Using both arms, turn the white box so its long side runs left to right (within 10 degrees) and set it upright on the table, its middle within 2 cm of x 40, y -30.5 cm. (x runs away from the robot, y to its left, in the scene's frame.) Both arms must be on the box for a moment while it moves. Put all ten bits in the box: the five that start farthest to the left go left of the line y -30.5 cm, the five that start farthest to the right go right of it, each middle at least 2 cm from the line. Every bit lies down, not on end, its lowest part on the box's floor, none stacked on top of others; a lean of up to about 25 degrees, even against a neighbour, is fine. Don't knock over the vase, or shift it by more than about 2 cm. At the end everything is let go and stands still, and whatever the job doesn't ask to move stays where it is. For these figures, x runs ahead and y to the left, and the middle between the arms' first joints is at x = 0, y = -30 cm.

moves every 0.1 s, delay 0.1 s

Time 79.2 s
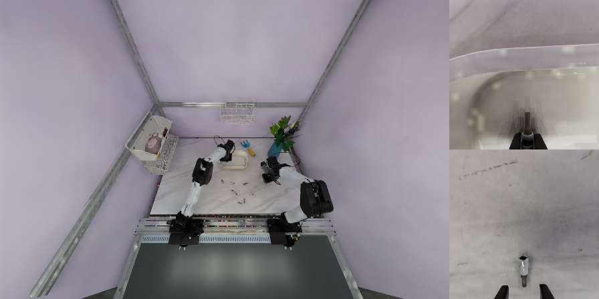C551 R576716359491597522593500537025 L504725410501595530600501493010

R501513491495499500500 L501497502
R500509494496499501500 L501497502
R499505497 L502497501
R499502498 L502497501
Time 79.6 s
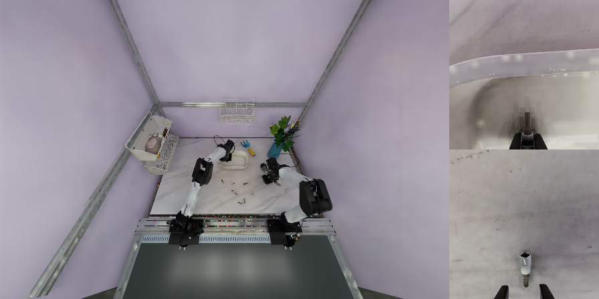C551 R577719357491598518593502538025 L504725411502595531600501491010

L501497501
L501497501
L501497501
L501497501
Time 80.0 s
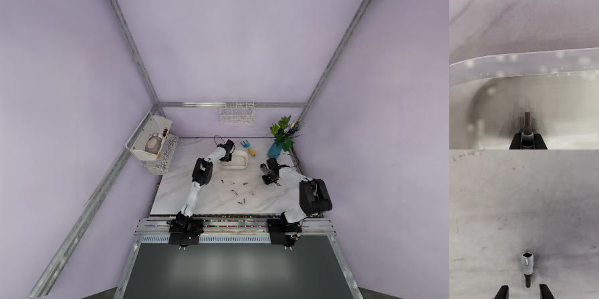C551 R576719357490598517592503538025 L504725411502595530600501491010

L501497501
L501497501
L501497501
R501506502 L501497501500499499514
R502511504500499500500 L501497501500499499508
R502516504 L500483499500499499506
R501516504 L499471496
R500512504 L498461489
